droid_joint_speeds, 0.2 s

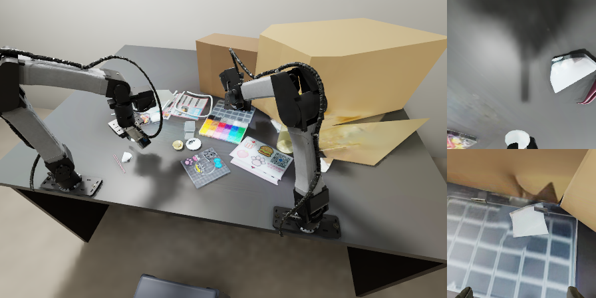R joints 39 118 83 -15 26 27, 451 -127 82, 72 2 -69, 4 -100 1, 66. L joints -46 91 61 -66 -13 74, 193 253 73, 9 24 -97, -86 51 4, 8. Camera -326 -203 672, 65 12 -75, 18 -98 0

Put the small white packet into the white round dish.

[-0.08, 0.15, -0.05, 0.35, -0.03, -0.14, 0.30, 0.22, -0.02, -0.12, 0.13, 0.04, 0.07, 0.97]
